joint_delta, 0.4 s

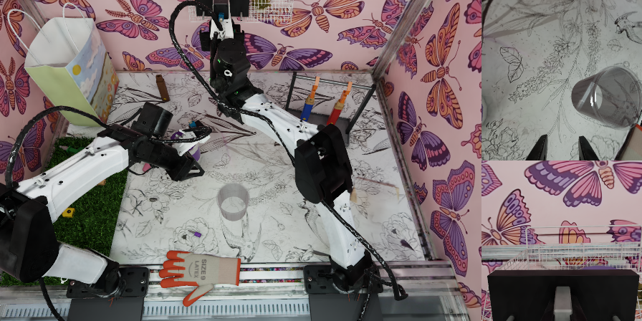R joints 39 129 112 38 36 -13, 562 5 394, 96 0 28, 0 -100 -1, 12. L joints -26 88 60 -40 31 18, 265 77 138, 8 -62 -78, -78 -52 34, 27. Camera -93 -21 849, 47 -2 -88, -2 -100 2

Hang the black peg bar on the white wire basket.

R498498443538504501488 L500500500500500500501
